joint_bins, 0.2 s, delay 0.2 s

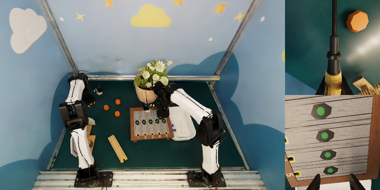R joints 34 117 110 -78 -4 -54, 332 -67 145, 2 10 -99, 100 -3 2, 48. L joints 14 134 126 -79 2 56, 451 410 90, 4 -2 -100, -68 -73 -1, 19. Camera -125 58 890, 64 -1 -77, 0 -100 2

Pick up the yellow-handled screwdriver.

128 128 128 128 128 128 134 121 120 114 133 128 150 1
